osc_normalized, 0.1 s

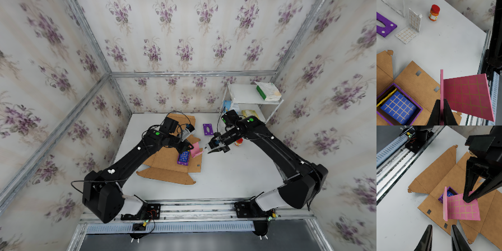R 235 -53 247, -14 72 -68, 86 43 28, 25. L 270 33 212, 9 -75 -65, -83 -42 37, 3. Camera -56 59 788, 64 -1 -77, -2 -100 1

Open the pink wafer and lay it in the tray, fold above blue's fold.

[-0.001, 0.022, -0.026, 0.000, 0.000, 0.000, 0.45, 0.000, 0.000, 0.000, 0.000, 0.000, 0.000, 1.00]
